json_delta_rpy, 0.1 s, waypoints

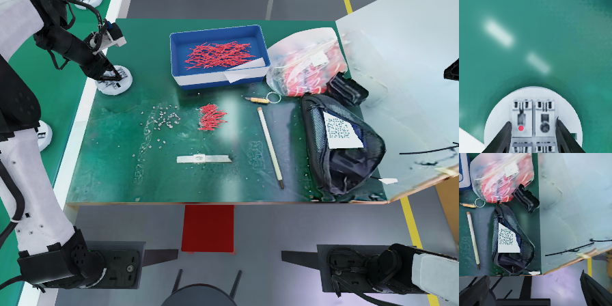R 281 -353 307, 47 -1 -88, 0 -100 1, 92. L 520 363 33, 22 -34 -91, -78 -63 4, 43. Camera 46 11 553, 39 0 -92, 1 -100 0

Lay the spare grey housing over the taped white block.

{"right": {"position": {"x": 0.2, "y": 0.0, "z": 0.3}, "rotation": {"roll": 0.0, "pitch": -0.1, "yaw": 0.0}}, "left": {"position": {"x": -43.7, "y": -57.9, "z": 46.3}, "rotation": {"roll": -1.1, "pitch": -3.6, "yaw": -0.1}, "grip": 0.00}}
